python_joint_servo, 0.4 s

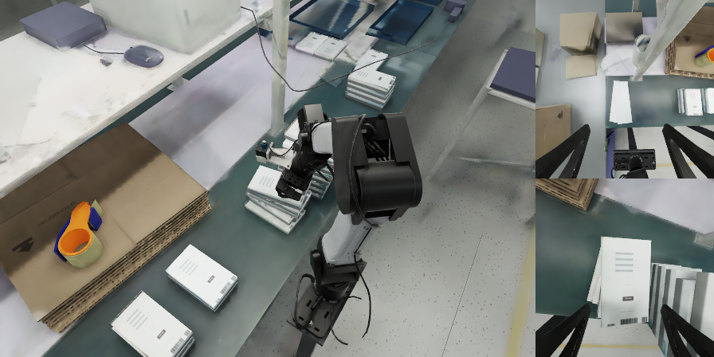R joints -48 82 40 -27 -14 -61, 224 -501 144, 41 -8 -91, 22 -96 18, 93. L joints 13 76 98 -83 7 12, 275 357 422, 50 -2 -87, -2 -100 1, 94. Camera -44 -4 834, 35 -53 -77, -82 -57 1
right.servo_j([-0.842, 1.437, 0.690, -0.471, -0.252, -1.062])
right.gripper.move(0.093)
left.servo_j([0.230, 1.326, 1.716, -1.455, 0.130, 0.209])
left.gripper.move(0.094)

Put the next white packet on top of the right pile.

right.servo_j([-0.804, 1.522, 0.660, -0.348, -0.236, -1.025])
right.gripper.move(0.095)
left.gripper.move(0.095)
